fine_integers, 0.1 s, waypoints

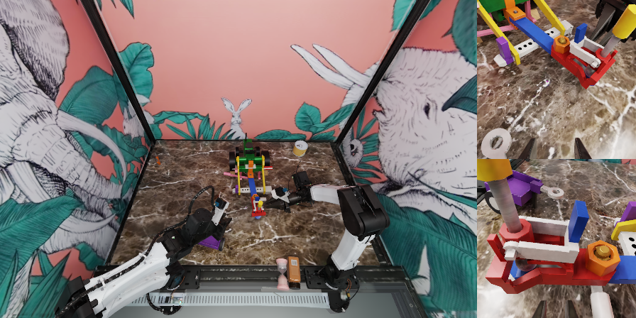R 276 -78 73, -10 92 -37, 99 11 2, 14. L 191 105 128, 58 -60 -55, -65 -75 13, 29. Camera -118 71 880, 63 -2 -77, 0 -100 2
27569,-7809,7312,-13765,-15671,-9565,1406,19136,10494,12781,23061,-7717,11713,2868

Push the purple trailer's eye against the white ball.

27569,-7809,7312,-13676,-15784,-9573,1390,17870,16113,10990,26927,-5863,9034,2788
